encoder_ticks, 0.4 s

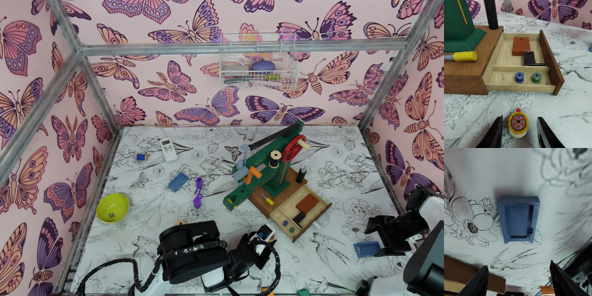R joints -37 83 50 -66 -11 49, 172 -387 69, -1 26 -97, -100 -7 0, 64. L joints -70 120 29 72 -19 -6, 204 -73 32, 63 -71 -31, -75 -66 0, 38. Camera -108 70 880, 64 1 -77, 0 -100 -2
1626,2997,2613,1302,1918,2601,64,1257,3416,2374,2871,1832,1974,38

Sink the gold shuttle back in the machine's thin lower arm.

1626,2997,2613,1302,1918,2601,65,1262,3453,2404,2873,1830,1976,38
